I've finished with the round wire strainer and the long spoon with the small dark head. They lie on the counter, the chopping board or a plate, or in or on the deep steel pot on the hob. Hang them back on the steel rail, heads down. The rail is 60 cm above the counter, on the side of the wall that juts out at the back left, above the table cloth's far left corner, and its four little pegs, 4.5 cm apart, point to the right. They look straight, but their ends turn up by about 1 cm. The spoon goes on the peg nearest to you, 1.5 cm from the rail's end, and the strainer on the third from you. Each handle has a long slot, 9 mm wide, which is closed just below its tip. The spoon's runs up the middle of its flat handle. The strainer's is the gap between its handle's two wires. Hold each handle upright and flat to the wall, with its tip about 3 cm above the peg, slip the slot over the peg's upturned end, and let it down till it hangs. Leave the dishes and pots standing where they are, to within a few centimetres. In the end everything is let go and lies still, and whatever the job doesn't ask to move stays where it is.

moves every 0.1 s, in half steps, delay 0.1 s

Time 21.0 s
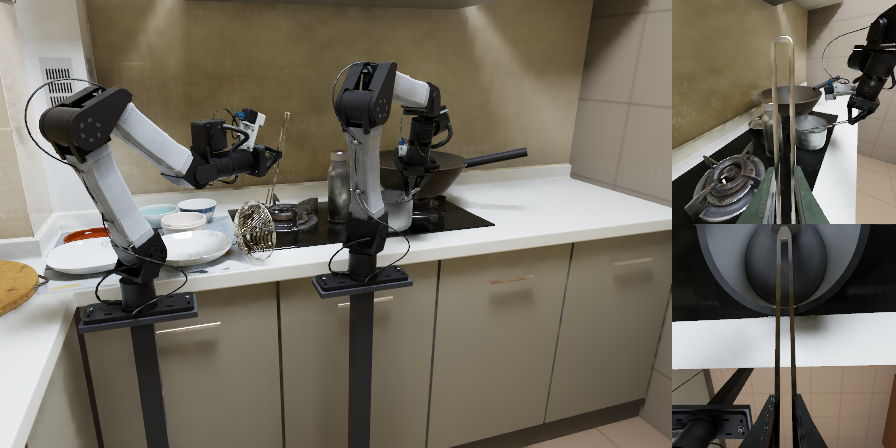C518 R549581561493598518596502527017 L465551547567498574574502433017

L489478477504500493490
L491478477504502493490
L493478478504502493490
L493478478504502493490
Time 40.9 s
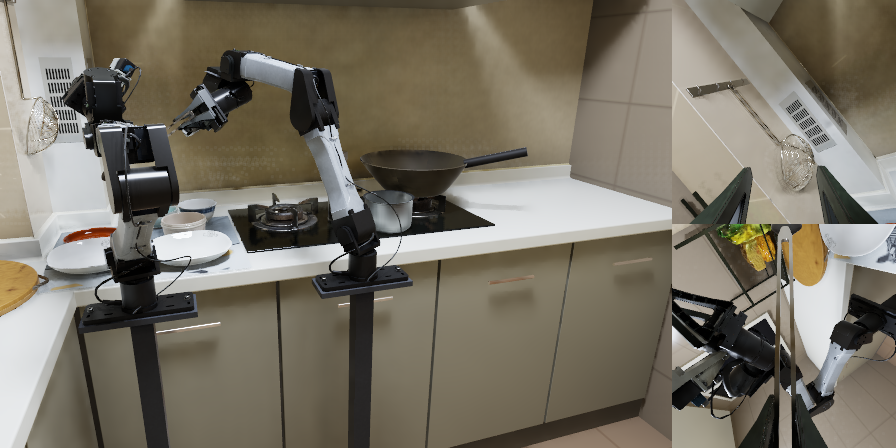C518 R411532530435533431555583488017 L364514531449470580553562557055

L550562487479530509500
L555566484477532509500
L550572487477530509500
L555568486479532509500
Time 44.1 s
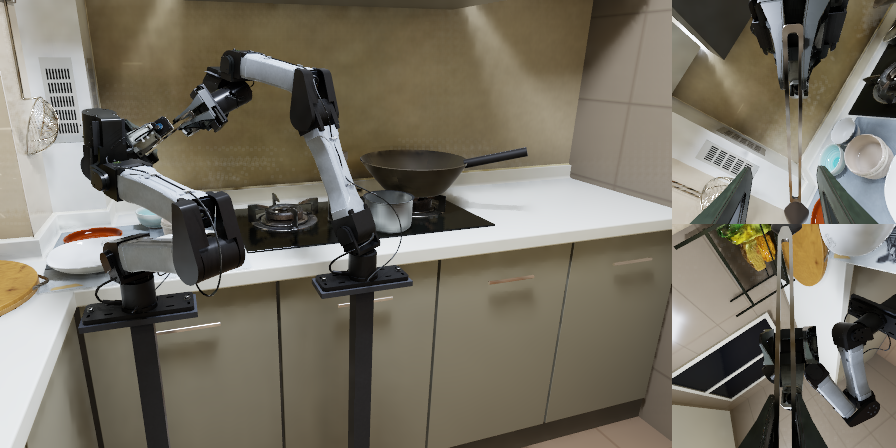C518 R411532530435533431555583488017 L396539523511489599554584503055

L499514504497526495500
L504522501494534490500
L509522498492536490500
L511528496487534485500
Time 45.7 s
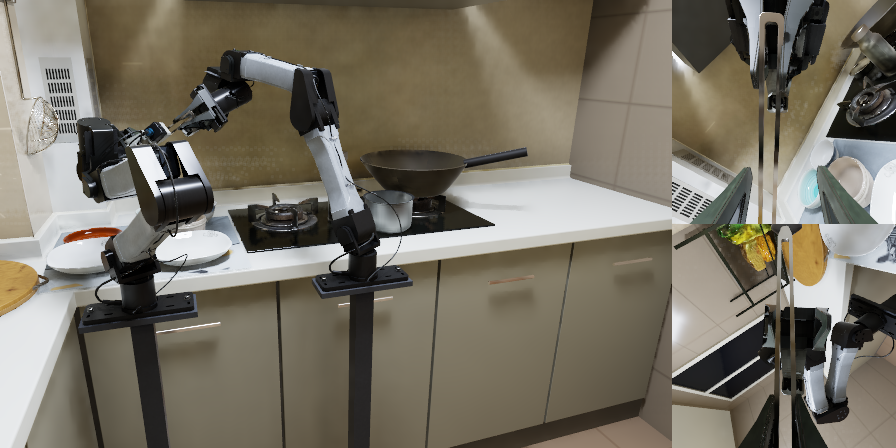C518 R411532530435533431555583488017 L399545531535490593560579486055

L503470515509496513500
L501470513507498512500
L502466511509500513500
L500468508508500510485
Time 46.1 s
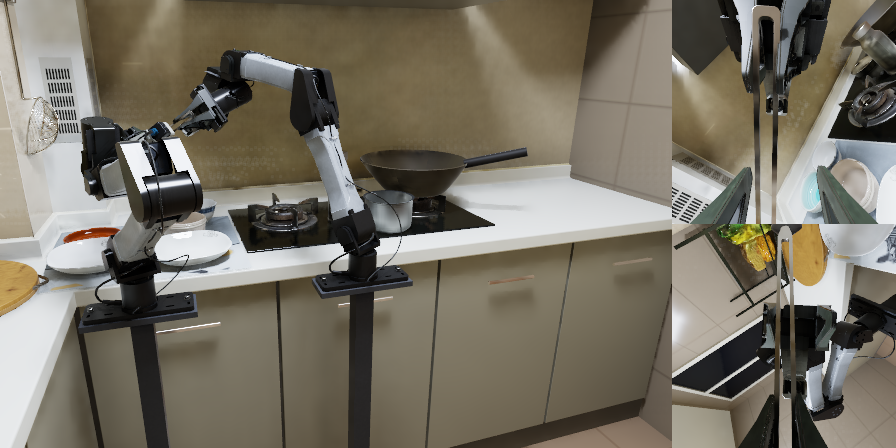C518 R411532530435533431555583488017 L400545534535490593559579486055

L501468502510500511485
L502466500509500513492
L504470499508502510500
L504470499508502510500
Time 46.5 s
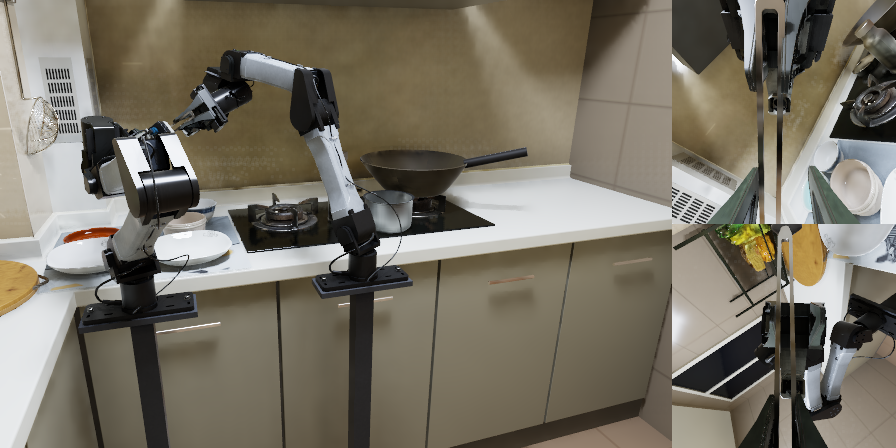C518 R411532530436533431555582488017 L399544535535490593559579487041

L505470497508502510500
L505476497506502510460
L505486497504502507460
L507494498501502504484
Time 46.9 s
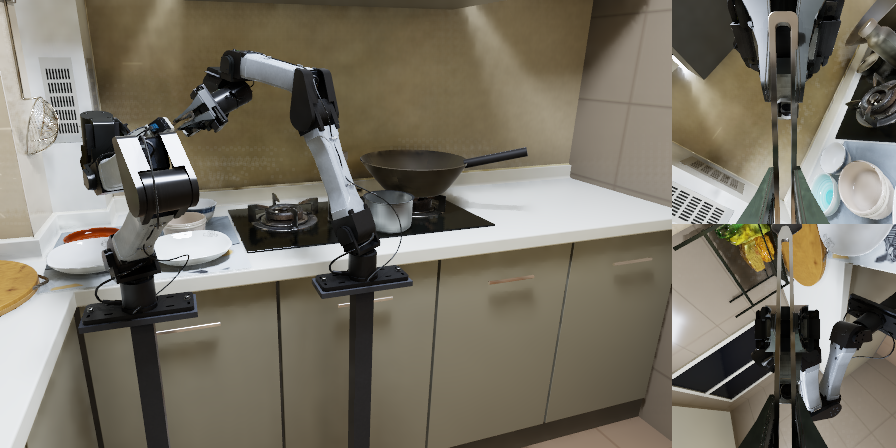C518 R411532530436533431555582488017 L399541535534489593557582489017

L505494497501502502484
L504496499501502502484
L502498499
L502498499
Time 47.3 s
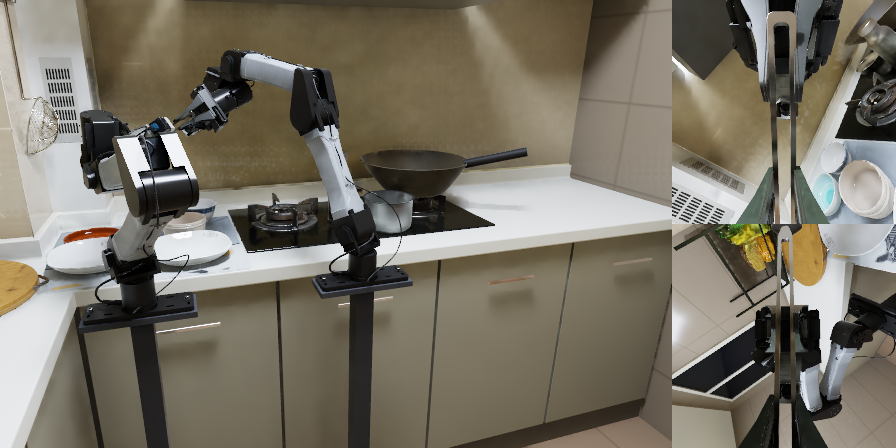C518 R411532530435533431555582488017 L399541535535489593556582489017

L504498499
L502498499
L502498499
L502498499
L502498499
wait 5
R498500500502500500534
R498500500502500500534
R500502500500500498524
R502504499 L493498502500494498490
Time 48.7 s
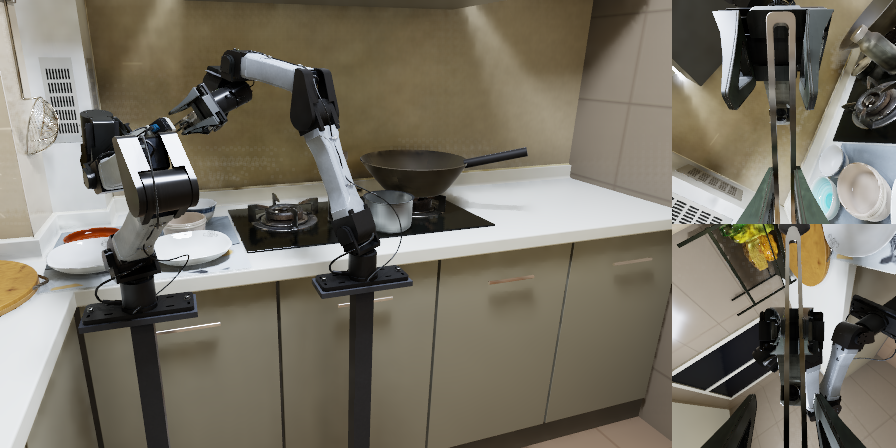C518 R411532530435532431553584488050 L401541534539489592555583487017

R502504500 L489498504500492498490
L488498505500492498490
R513496515500508498500 L488500505500492498490
R526488531502514499500 L491500504500494498490
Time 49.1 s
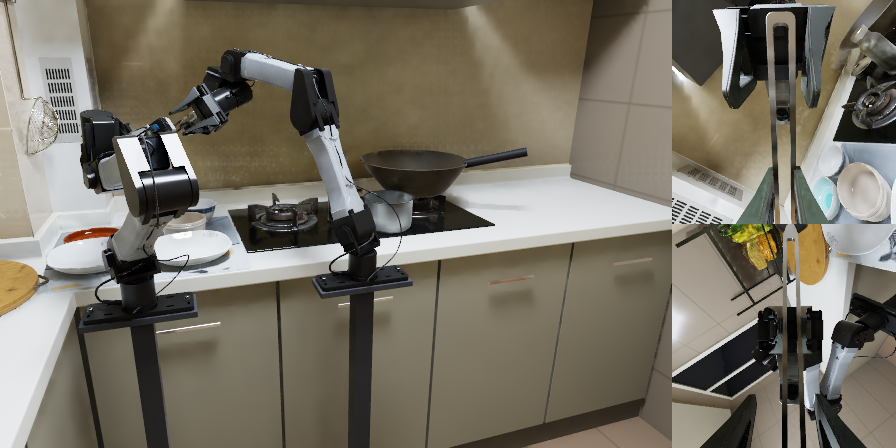C518 R411532530435532431554583488050 L401541534538489592555583487017

R542480547500520498500 L480488506501488494490
R554478564499526496500 L469478509504480491490
R552486560498526493500 L450462513510470486490
R542492549499522496500 L437452516511462480490
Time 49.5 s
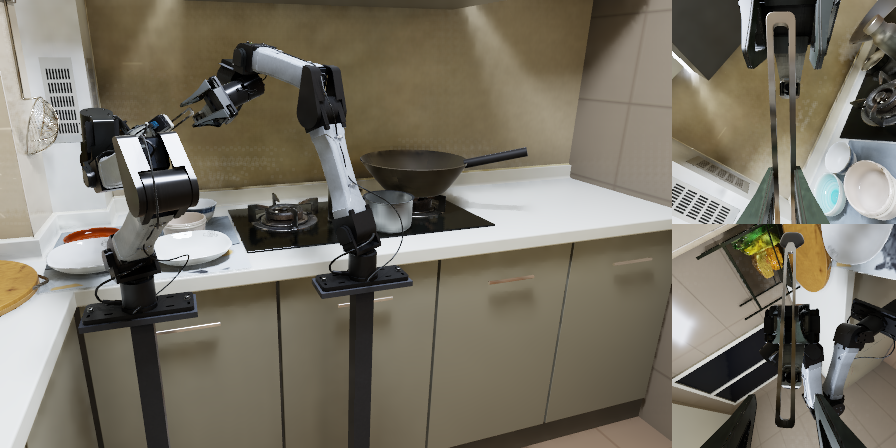C518 R417527536429532437552584484050 L398539535531487594557582493017

R526498527498514493500 L427444513514458477490
R514506518496508493500 L421442512517456473490
R507512512496506493500 L419444511517456471490
R505512514498506493500 L418442509518456469490
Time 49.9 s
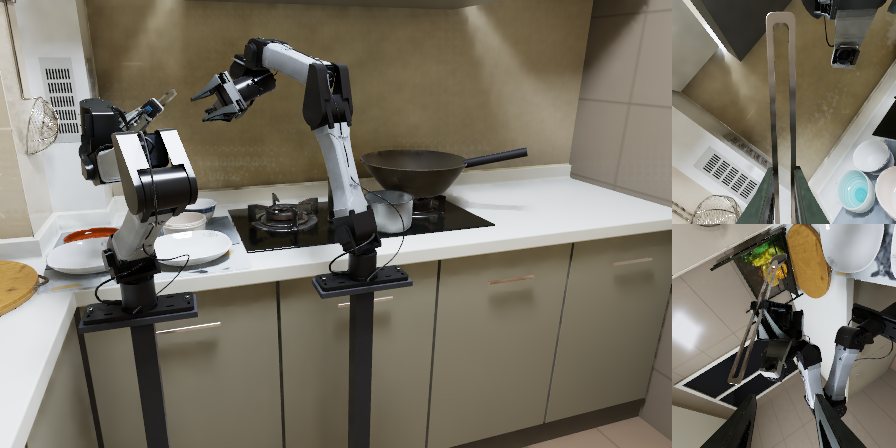C518 R421525539426532441550585482050 L388530537510478597564576511017

R503512515498506493500 L418440507519454472490
R503512513498506493500 L419438505521454472490
R503512513497504495500 L419442505521452472490
R502510509497502495500 L419444503521452472490
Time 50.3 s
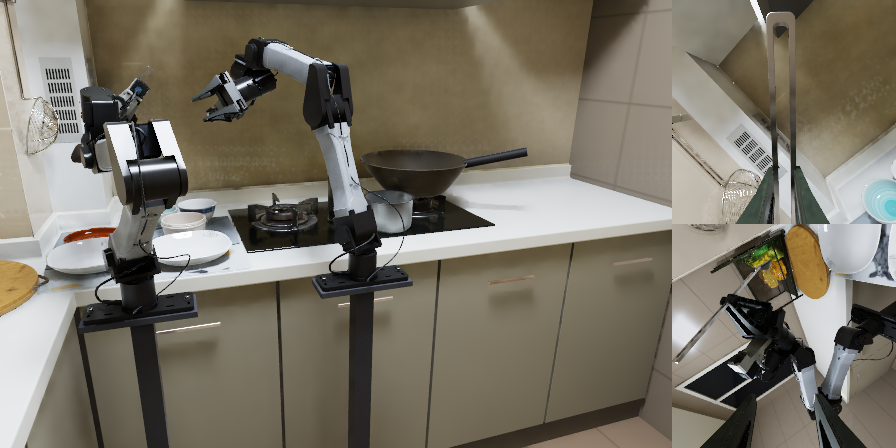C518 R421526540425532442551584481050 L377521540485470594568566532017

R501506504 L419446501521450474490
R500506502 L420444499521450474490
R498504501 L422450498521450474490
R498504501 L425454496519450474490
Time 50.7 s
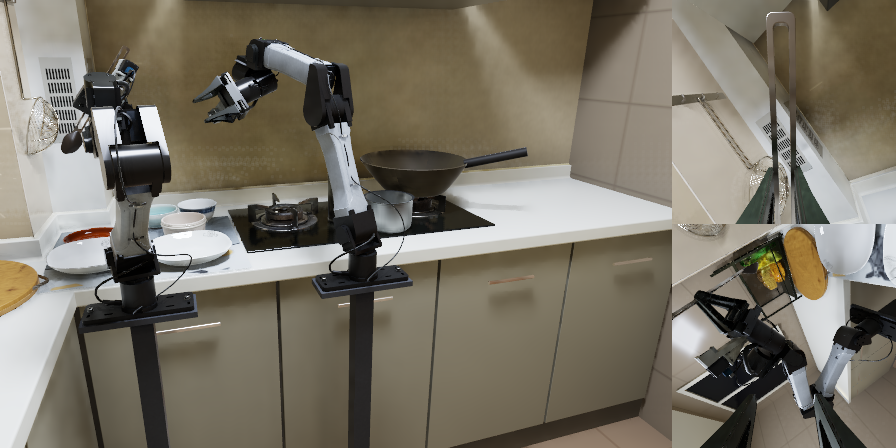C518 R422526541425533442552583480050 L366512542460465585565554553017

R497504503 L427458495519450474490
R497504503 L429458495521450474490
R497502503 L432462494521452474490
R497500503 L433464494521452474490
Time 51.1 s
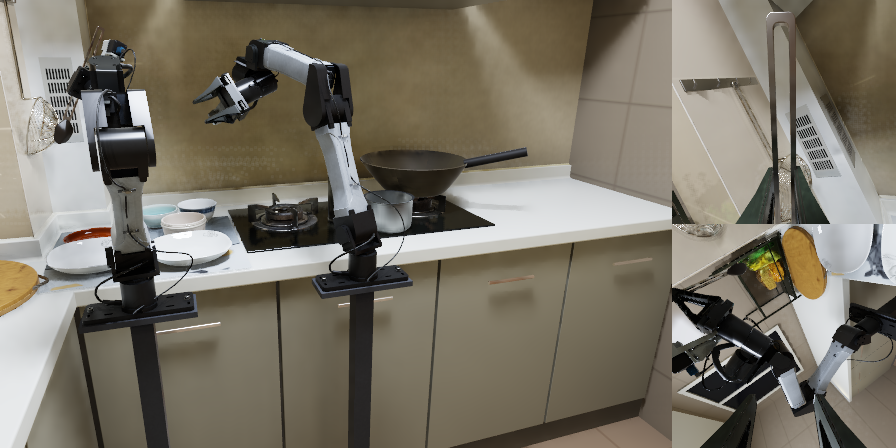C518 R422527541426533442553582479050 L356504543437464569555541572017

L438460491523452475490
L442460492522454477490
L444464493522454477490
L444468493522454477490
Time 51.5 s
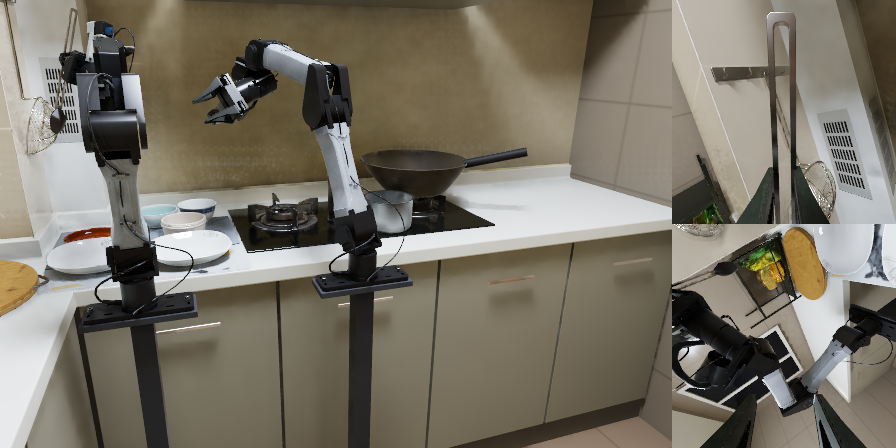C518 R422526541425533442552583480050 L346496544419466547539527588017

L446470495522456477490
L448472496520456476490
L450476496520456478490
L451478497519458480490
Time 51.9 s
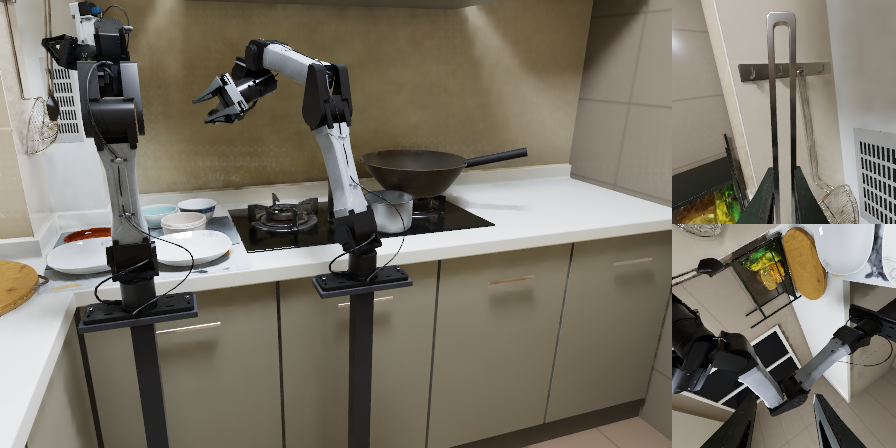C518 R421526541425533442552583480050 L337488544407471521518513598017

L452486495517460481490
L450492494514462483490
L464502495511474488490
L463510491506480493490
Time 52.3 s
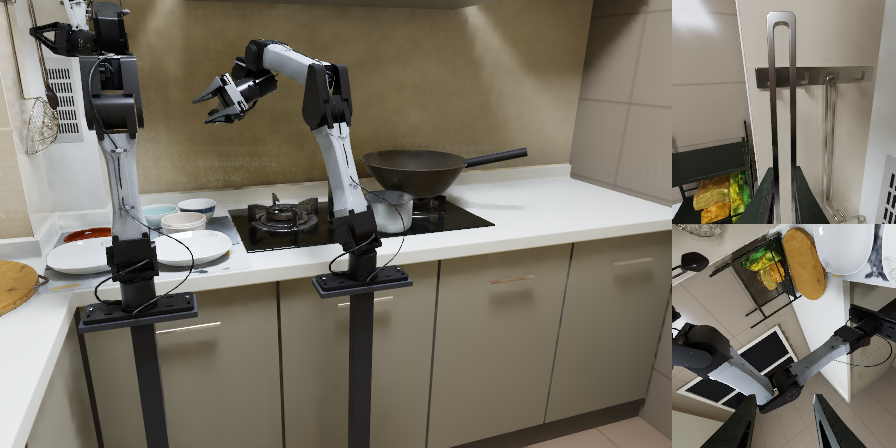C518 R421526541425533442552583480050 L331483544402479499498502600017

L460510488501484496490
L459506492500488498490
L462508497498492500490
L468508503498496500490
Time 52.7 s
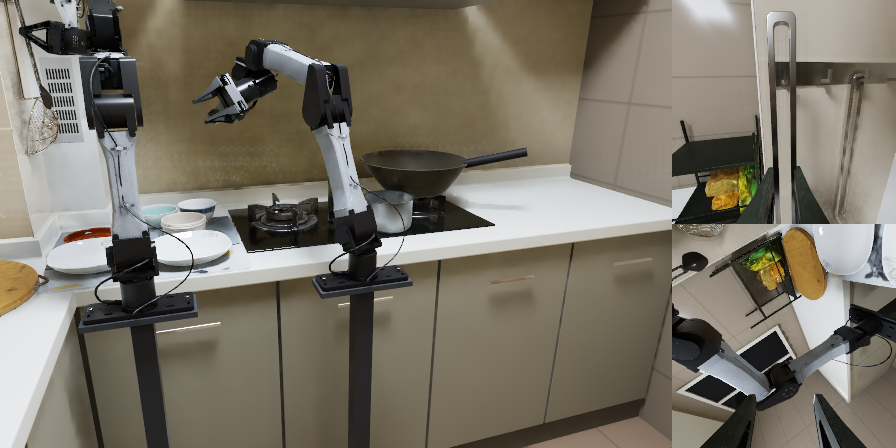C518 R421526541425533442552583480050 L327483541402482488488499599017

L470508505498496500490
L472508506
L470508503498498501490
L468510503498498501490
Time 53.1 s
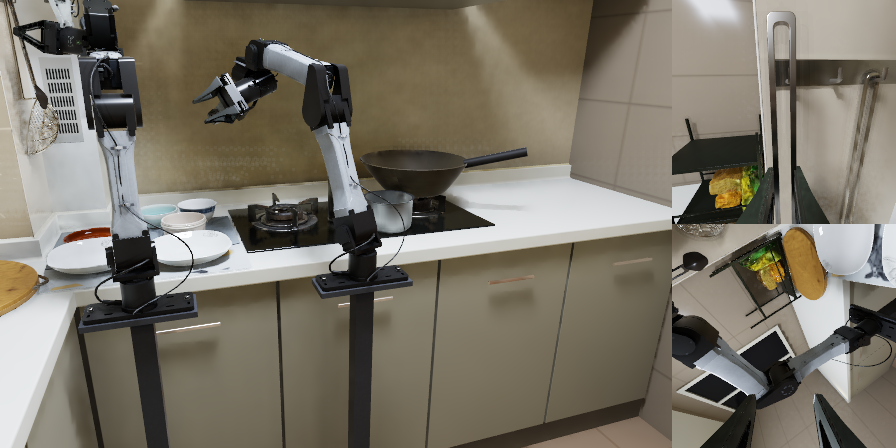C518 R421526541425533442552583480050 L324483540403483485485499599017

L474508506
L479508509
L483508510
L484508508
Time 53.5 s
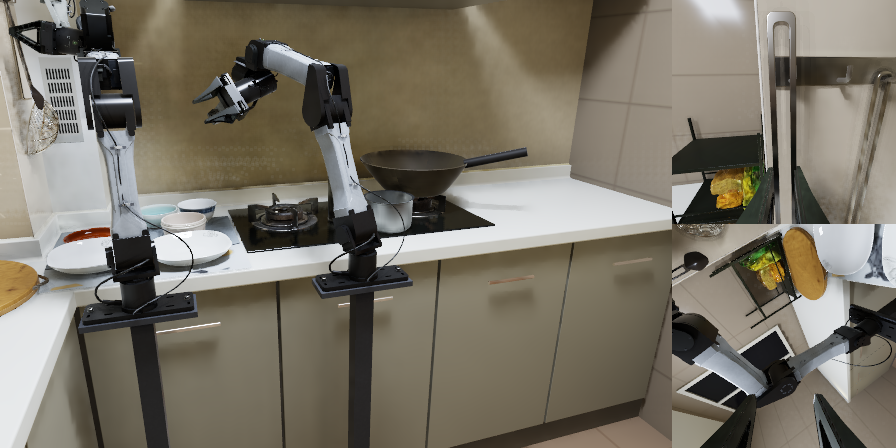C518 R421526541425533442552583480050 L323483540403483483483499599017

L483508510
L486508509
L487506511
L493502511
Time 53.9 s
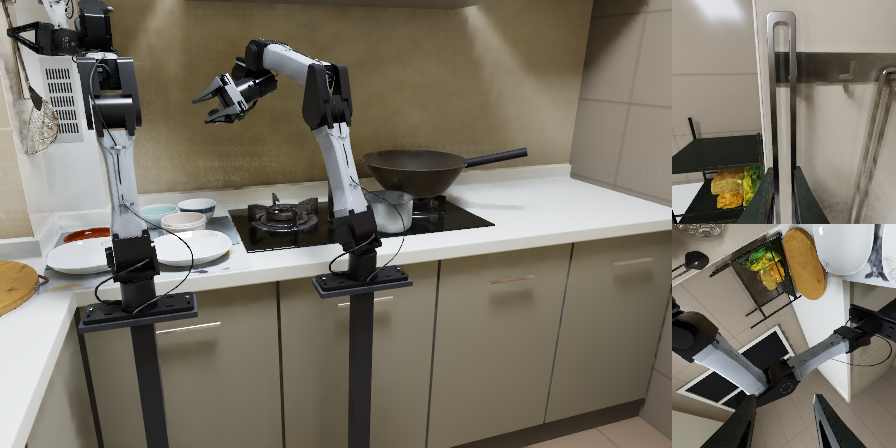C518 R421526541425533442552583480050 L321484540403483483482499598017

L496502507
L499500504
hold
hold
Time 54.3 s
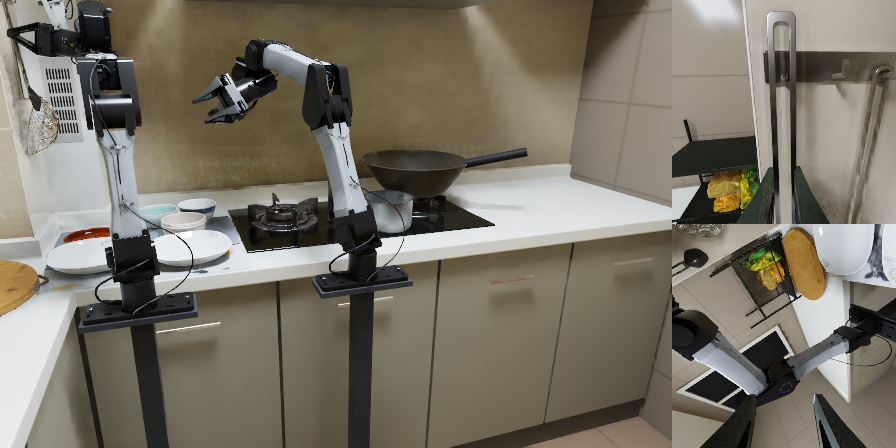C518 R421526541425533442552583480050 L321484541403482485484500599017

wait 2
L500502502
L497502503
L496504501
L492504500500496500490
L488504499
L484504498500494500490
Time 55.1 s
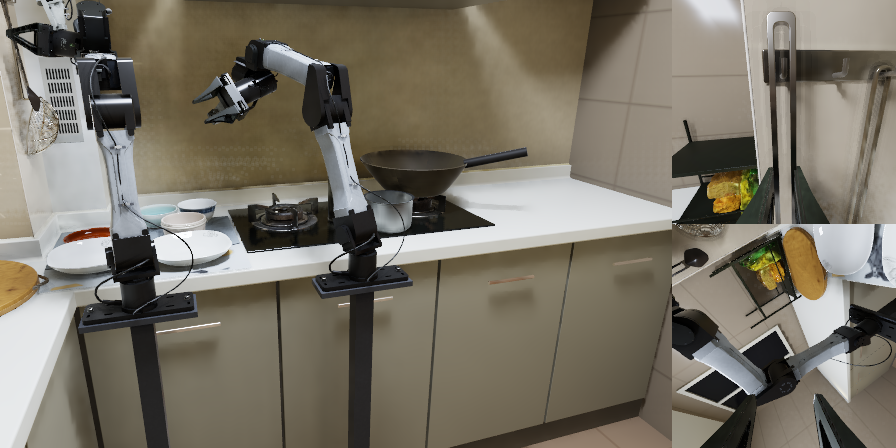C518 R421526541425533442552583480050 L320485541403482484484500599017

L485500494
L485496492502494500490
L489492493
L493492494
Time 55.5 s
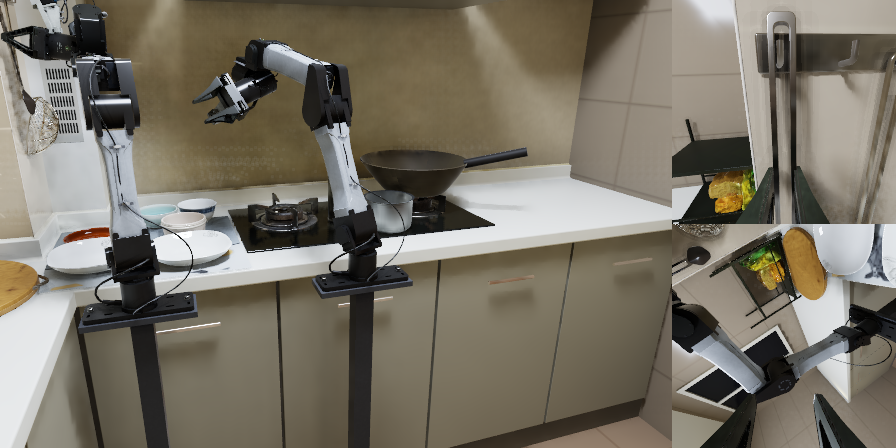C518 R421526541425533442552583480050 L317486541403483482481501598017

L497500497
L499506498
L500512498
L500520500
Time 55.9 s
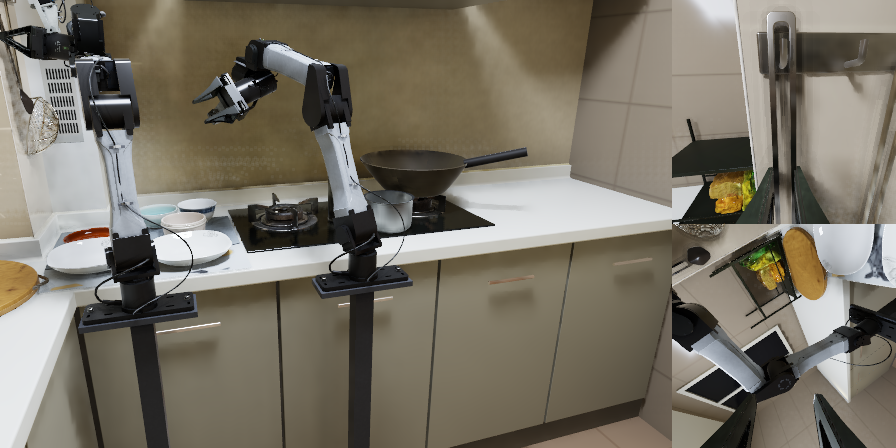C518 R421526541425533442552583480050 L316486540403482481481500598017

L500528502
L500524500
L500520498
L503516495
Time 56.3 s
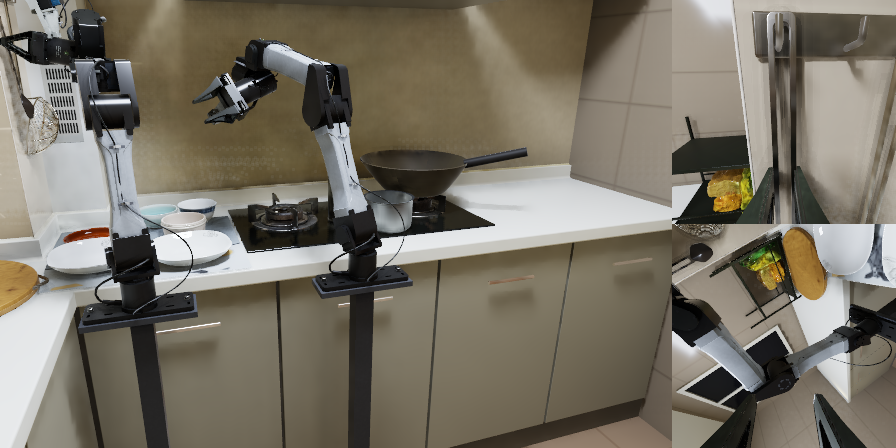C518 R421526541425533442552583480050 L316489541403482481481500598017

L503512495
L503508495
L505504495
L505504495
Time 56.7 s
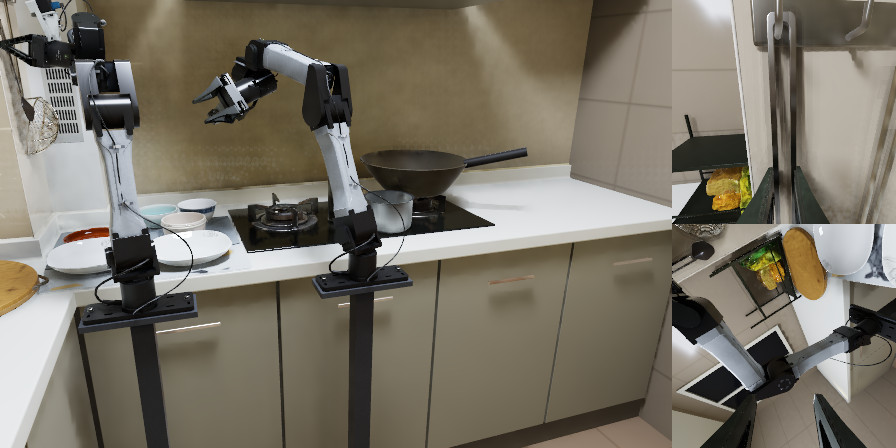C518 R421526541425533442552583480050 L316490541403482481480499598017

L505504495
L505500495
L505498495
L505498495
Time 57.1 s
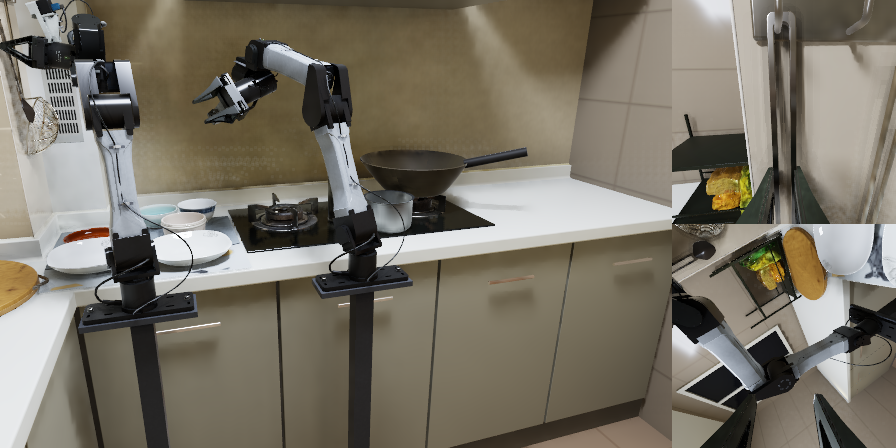C518 R421526541425533442552583480050 L316491541403482481481499598017

L503498495
L503498497
L503498497
L503498497
L503498497
L503498497
